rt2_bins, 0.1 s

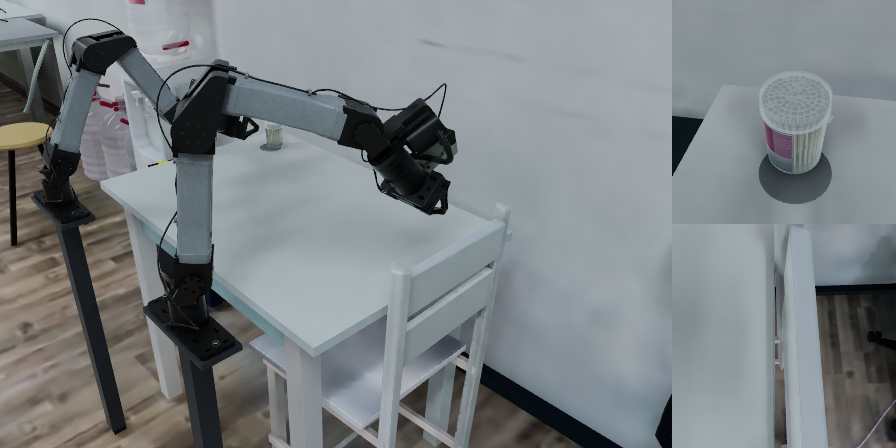R 406 -505 198, 69 0 -72, -1 -100 -1, 55. L 539 300 99, 92 16 -35, 17 -99 -2, 91. Camera -368 -1109 696, 58 65 -49, 74 -67 0

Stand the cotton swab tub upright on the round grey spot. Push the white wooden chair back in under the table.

0 128 128 128 128 128 128 101 128 128 127 128 128 128 0
